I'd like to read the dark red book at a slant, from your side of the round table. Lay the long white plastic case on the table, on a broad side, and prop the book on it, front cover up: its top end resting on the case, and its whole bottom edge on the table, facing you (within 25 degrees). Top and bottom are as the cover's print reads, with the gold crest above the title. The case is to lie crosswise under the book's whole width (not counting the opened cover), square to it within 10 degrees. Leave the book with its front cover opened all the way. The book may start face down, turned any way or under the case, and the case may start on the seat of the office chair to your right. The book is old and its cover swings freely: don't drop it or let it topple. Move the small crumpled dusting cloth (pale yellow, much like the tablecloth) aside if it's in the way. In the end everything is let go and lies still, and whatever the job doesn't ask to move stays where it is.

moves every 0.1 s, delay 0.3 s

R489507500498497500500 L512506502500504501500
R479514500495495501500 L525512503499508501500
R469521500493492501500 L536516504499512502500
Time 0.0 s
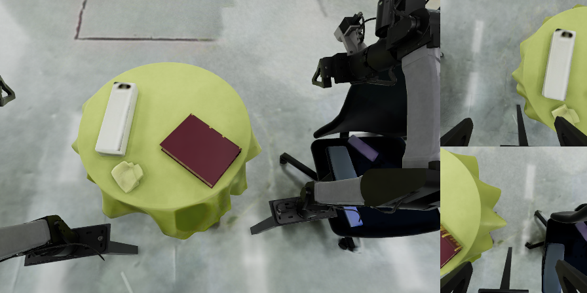C563 R577609356492589544598500518092 L383606321489587547598502521092

R466523502492492501500 L539512504502512503500
R466524503492493501500 L538509503504511504500
R477516504495496500500 L524503503505506503500
R476516504496496500500 L524504502505505503500
R473518504495495501500 L527505502504505503500
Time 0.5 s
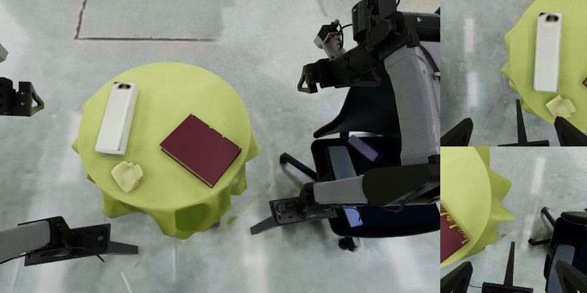C563 R567616354487593535596503528092 L395613322496590543600502505092

R466523504493493501500 L537510499503509503500
R474519504494495501500 L526505500504506502500
R474519504495495501472 L524505498504505502493
R471518502495494501472 L527505497505505502493
R463522501493492502486 L536509495504508502500
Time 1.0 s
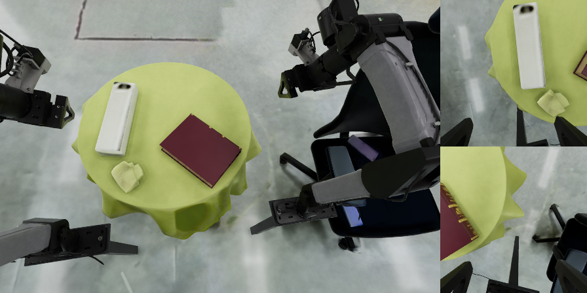C563 R555623354484595525593506537092 L409619322500591543599505489092

R470519502494494502500 L525505496504505501500
R470520501493495502468 L523505495504504501478
R468520500493494503468 L526506492504505501478
R461523499491492503483 L534510487504509501489
R469518500493494503500 L524506491504505500500
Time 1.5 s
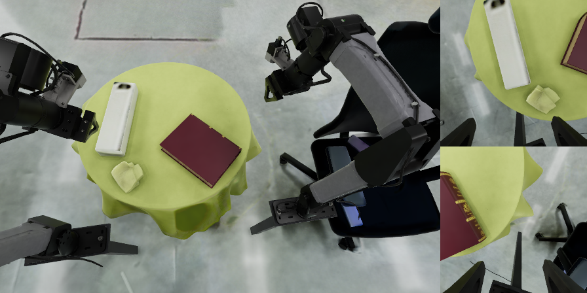C563 R545631355483597517589508545057 L422625320503591541597507476081

R468516500493494503476 L523506493504504500474
R466514501493493504476 L526507493504505500474
R459516501492492504488 L534511490503509501487
R466512501494493504500 L525508493503506500500
R467512500494493504500 L525509496503505500475
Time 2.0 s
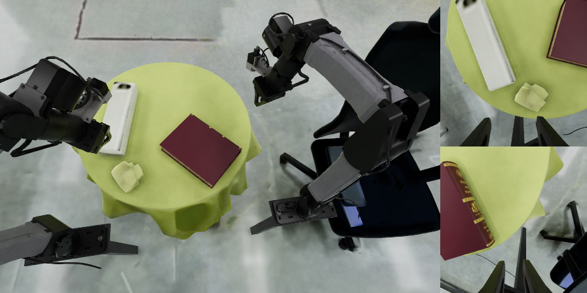C563 R535640354482598505585513552015 L434630315507591540593509464045

R465511500494493505500 L529513496502506501475
R459515501492491505500 L537517494501509502487
R466513499493493504500 L528514497501507502500
R468514497493492503491 L528514499502506501493
R468513497493491503491 L530514499502507501493
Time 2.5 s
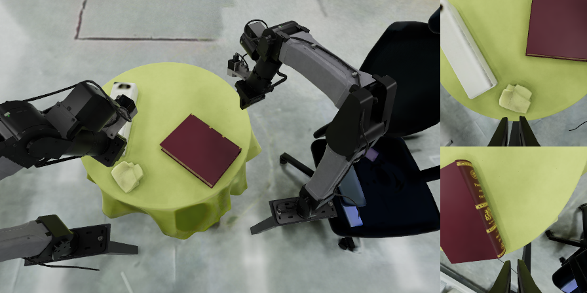C563 R523647355480598495579519558009 L446635310512591539586510450014

R462515497492490504500 L538518497502510501500
R470513495492491503500 L529514499501507501500
R478513492491492502500 L530514499501507501496
R484511492492493502500 L533513499502508501500
R484512491492493502500 L541516496501511501500
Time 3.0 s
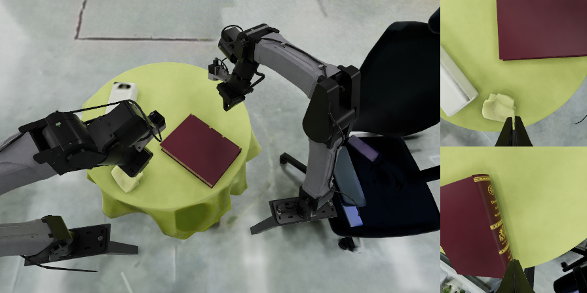C563 R510655356479597487574525563000 L459641307515592535577512438005

R488510488492494501500 L533510499502509500500
R491511489493494500500 L534507501502509499500
R494511490494495501500 L538505501503511498500
R495511491495496501500 L543506499502512499500
R495511492495496501500 L537504499502511498500
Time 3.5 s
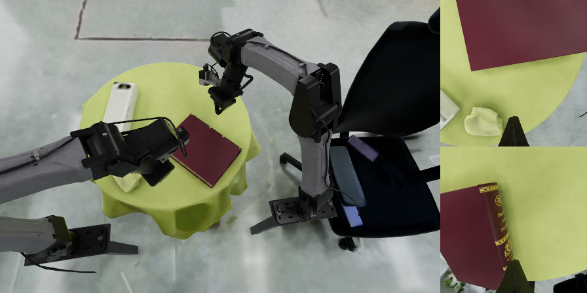C563 R505660356478596481570529565000 L470650304515594531570513429000

R496510492495497501500 L532502500502509497500
R497510491495497500500 L526502500502508497500
R498508491495497500500 L526503500501508497500
R498507490495497500500 L524503499501508498500
R498507490495497500500 L520499500501506497500
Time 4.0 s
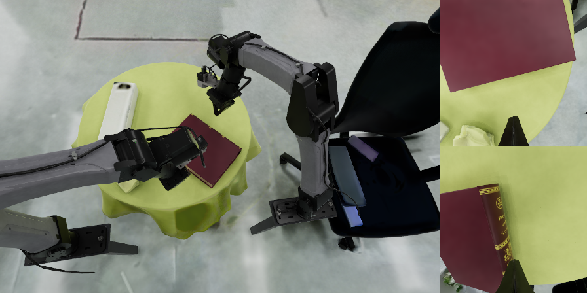C563 R504662356478595479568530566000 L480655303516594530562514422000

R498507490495497500500 L516498500501505497500
R498507491495498500500 L514499500501505497500
R499505492496498499500 L512502500500504497500
R500502494 L511506499500504498500
R502499496 L509509498500504499500
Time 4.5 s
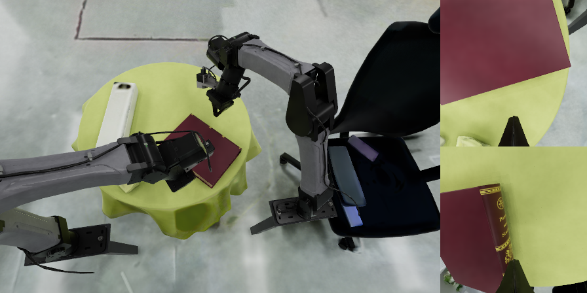C563 R504663356478595478567531567000 L484658303517594530558515420000

R502498497 L507510497499504499500
R503498498 L504509496499504500500
R503498498 L503507495498504501500
R502498499 L503506495498503501500
R501498500 L503506495498503501500
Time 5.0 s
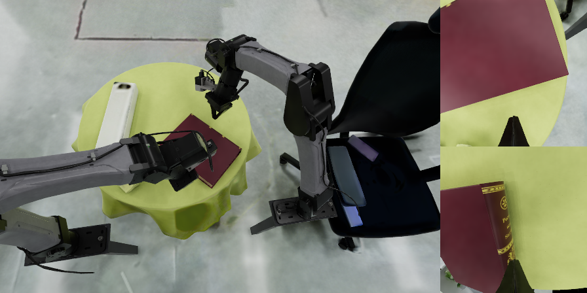C563 R503665354478594475566533567000 L486659304520593531557515419000

R500498501 L503505495498503500500
R500498502 L503504496
R500498502 L502502497
R499498502 L501502498
R499499503 L500502498
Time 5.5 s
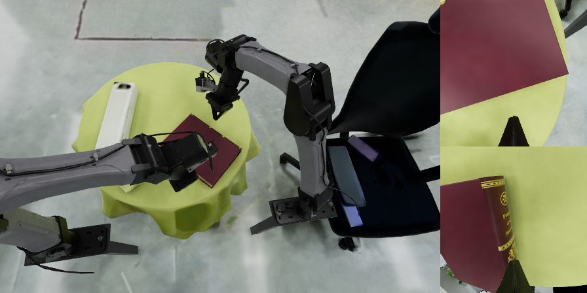C563 R504664353479594474567533567000 L486660304520593530556514418000

R499499502 L500502499
R499499502
R499499502
R499499502
R500499502
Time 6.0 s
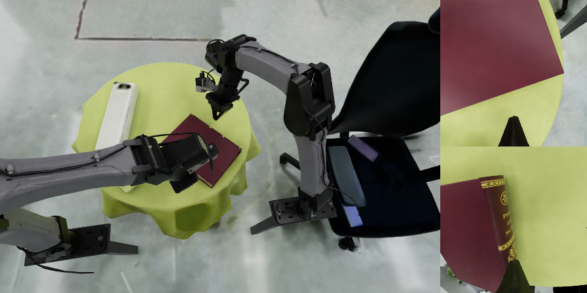C563 R504664353479594474567533567000 L487660303521594529554514417000

hold
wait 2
R500512501 L499512500
R500524501 L499524500
R500535500 L499533501
R500543500 L503534503
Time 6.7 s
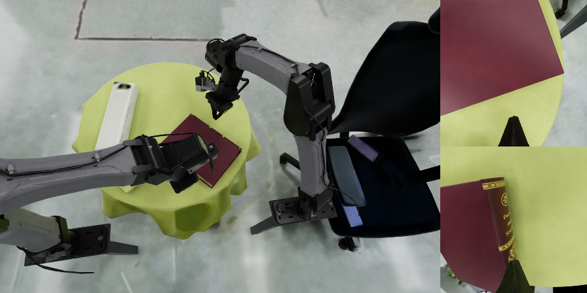C563 R504664354479594474566533567000 L487661303521593529554514417000

R497536501 L507521506502499498500
R494526502503500502500 L510510507502499496500
R489515497504497503500 L514500513502498496500
R486509490504496503500 L515497517502497497500
R487506490503496503500 L512497516501497498500
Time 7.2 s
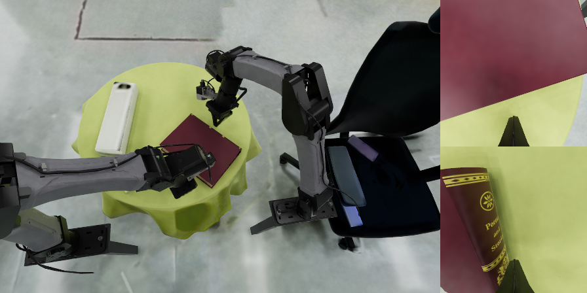C563 R505674352480594472567533566000 L485674302518595527554514417000

R491503487500497502500 L514489519504497495500
R494499489498499503500 L513483521506497493500
R494499485497499503500 L513482523507496493500
R494498483495499503500 L512482523507496493500
R494498480494498503500 L512481522507496494500
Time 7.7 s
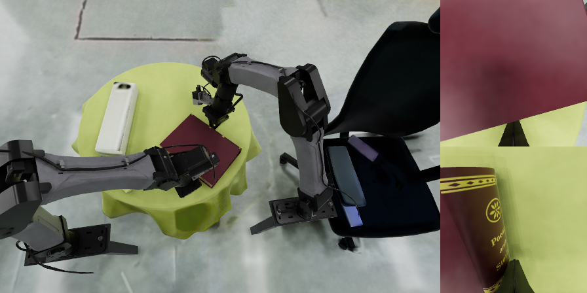C563 R502677350481594473564533569000 L488676304518594527554514417000

R494497477493498503500 L511481523508496494500
R494497475492498503500 L512480525509496494500
R494497473491498502500 L513479527509495493500
R494497473491498502500 L512480527509495493500
R494497473491498502500 L512479527509495493500
R494496473491498502500 L513479527509495493500
R494497473491498502500 L513479527509495493500
R494497474491498502500 L513479527509495493500
R494497473491498502500 L513479527509495493500
R494497473491498502500 L513479527509495493500
R494497473491498502500 L513479527509495493500
R488496471490496500500 L520475524511497496500
R481496469488494498500 L527471522513498498500
R478495468486493495500 L529473522514498502500
R474495467484493494500 L530474523516497503500
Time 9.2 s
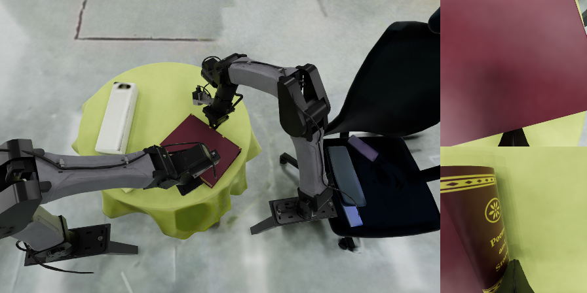C563 R502677350481594473564533569000 L489676306520594529555514417000

R473495463484493495500 L530478521515497504500
R473494459484494495500 L529480520514497505500
R479492449485493496500 L523483514513497505500
R486491441485493496500 L517484509512498505500
R491490435485493496500 L508484502511498504500
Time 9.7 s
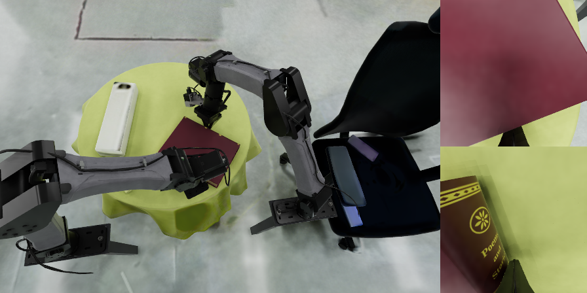C563 R497678350492595470562529573000 L492676303507595530548523415000

R493490433484492496500 L503484498511499504500
R494489431485492496500 L501484495511500505500
R493487430485491497500 L501485493510500506500
R496486429486491497500 L500486491510501507500
R498484432487491498500 L498487491509501507500
